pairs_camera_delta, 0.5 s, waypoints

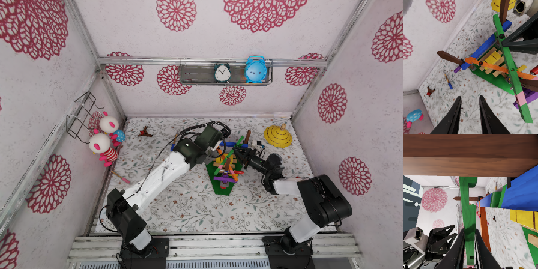R 158 74 856, -80 -49 34, -2 60 80, 16. L 24 58 781, 17 -2 99, 64 76 -9, 32. Camera 909, 2 -62 -79

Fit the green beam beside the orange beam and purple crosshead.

R: position x=+2 y=+11 z=+9 rotation rx=-1.7 ry=+0.2 rz=-0.4 grip=-16 | L: rotation rx=+0.1 ry=+0.0 rz=-0.1
